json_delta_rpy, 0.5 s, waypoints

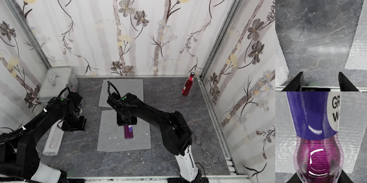R 293 -4 103, 14 -1 -99, 8 -100 2, 49. L 255 261 103, 0 -1 -100, 4 -100 1, 62. Camera -120 -48 891, 63 -1 -78, -1 -100 1

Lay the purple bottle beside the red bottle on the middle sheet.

{"right": {"position": {"x": -8.7, "y": 15.1, "z": 12.6}, "rotation": {"roll": 0.7, "pitch": 3.0, "yaw": -2.1}, "grip": 0.32}, "left": {"position": {"x": 0.3, "y": -0.1, "z": 0.0}, "rotation": {"roll": 0.0, "pitch": -0.1, "yaw": 0.2}}}
